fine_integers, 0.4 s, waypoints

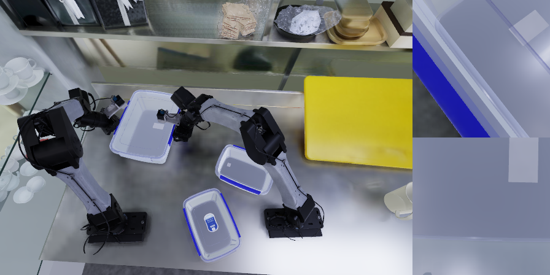R 354 109 45, 8 44 -90, 98 -21 -2, 70. L 390 342 58, 33 -51 -80, -77 -63 9, 0. Camera -120 13 837, 49 -2 -87, -3 -100 1
35364,10881,4502,-21828,-17514,-4976,7037,39033,34221,5754,24432,-11146,7603,0

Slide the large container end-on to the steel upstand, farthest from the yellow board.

37631,14004,6133,-20073,-17911,-5894,6982,39179,34086,6422,24576,-10338,7711,1
